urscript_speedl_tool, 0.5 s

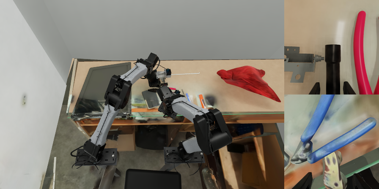R 169 913 405, 11 96 26, 87 3 -49, 56. L 124 922 599, 51 86 4, 11 -2 -99, 33. Camera 937, 2 87 49, 100 -2 0

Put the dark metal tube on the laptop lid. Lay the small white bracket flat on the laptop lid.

speedl(in_tool([-0.012, 0.004, 0.023, -0.08, -0.05, -0.03]), a=5) # right
rq_move(103) # right
speedl(in_tool([-0.001, 0.001, 0.001, -0.01, 0.00, 0.00]), a=5) # left
rq_move(255) # left
